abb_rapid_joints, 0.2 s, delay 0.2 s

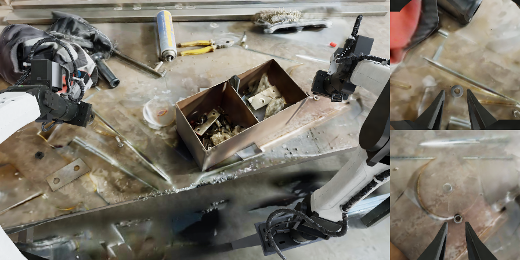R joints -32 108 70 -26 0 0, 374 -542 48, 38 -24 -89, -52 -85 0, 31. L joints -11 117 80 -31 8 17, 452 203 31, 35 -20 -91, -48 -88 0, 40. Camera 3 -6 700, 43 -14 -89, -23 -97 4
T_ROB_R: MoveAbsJ [-31.6,107.6,70.1,-25.7,0.1,-0.2], vmax, fine, tool0;
T_ROB_R: g_MoveTo 30.6;
T_ROB_L: MoveAbsJ [-10.8,116.6,80.3,-31.0,7.5,16.7], vmax, fine, tool0;
T_ROB_L: g_MoveTo 40.1;

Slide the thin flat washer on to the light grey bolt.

T_ROB_R: g_MoveTo 31.4;
T_ROB_L: MoveAbsJ [-10.8,117.3,77.4,-28.6,7.5,16.6], vmax, fine, tool0;
T_ROB_L: g_MoveTo 40.9;
